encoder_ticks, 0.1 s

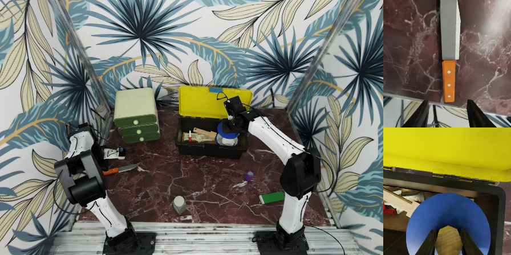R joints 25 111 101 -50 11 19, 459 -131 180, 51 3 -86, 5 -100 0, 30. L joints 28 109 82 -62 0 103, 316 467 77, 0 -1 -100, -97 -24 1, 46. Camera -102 68 904, 61 -2 -79, -1 -100 1
2330,3315,3203,1478,2176,2261,30,2364,3284,2984,1337,2051,3219,46

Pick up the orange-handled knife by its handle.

2331,3310,3186,1492,2177,2262,0,2364,3283,2973,1351,2052,3219,46
